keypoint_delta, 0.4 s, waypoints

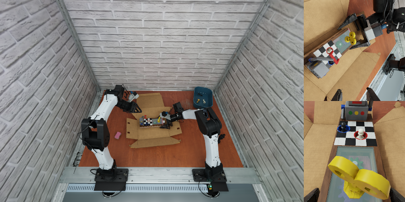R 77 875 491, -89 46 -9, -10 -1 99, 89. L -83 694 473, 73 68 3, 64 -67 -38, 29. Camera 901, 1 78 63, 100 -1 0

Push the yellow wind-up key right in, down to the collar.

R501501499500503498502504508 L501500503501500500494505504
